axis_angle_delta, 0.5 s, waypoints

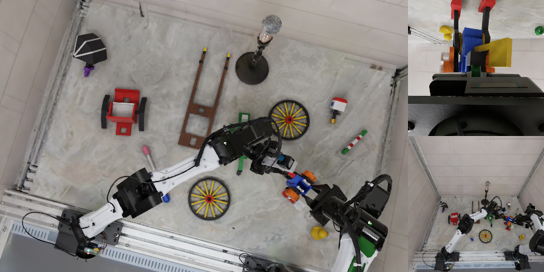R 276 -321 150, 27 44 -86, 86 -51 1, 32. L 322 -240 148, -27 -89 -37, 96 -27 -5, 13. Camera 236 -15 1139, 13 3 -99, 24 -97 0

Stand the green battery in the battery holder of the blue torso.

right position: 0.0 0.0 0.0; rotation: -0.09 -0.36 0.93 0.4; gripper: 1.9
left position: -0.5 0.2 -1.8; rotation: 0.96 -0.27 0.06 6.6; gripper: 0.0
